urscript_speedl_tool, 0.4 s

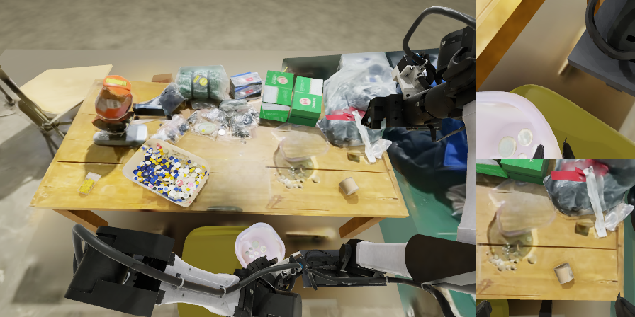R 347 408 363, 0 88 48, 100 0 -1, 92. L 119 713 105, 46 70 55, 54 27 -80, 12. Camera 714, 1 85 53, 100 -2 0

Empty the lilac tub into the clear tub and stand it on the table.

speedl(in_tool([-0.122, 0.022, 0.146, 0.13, -0.29, -0.36]), a=5) # right
rq_move(14) # right
speedl(in_tool([0.105, -0.051, -0.123, 0.01, -0.02, 0.01]), a=5) # left
rq_move(255) # left
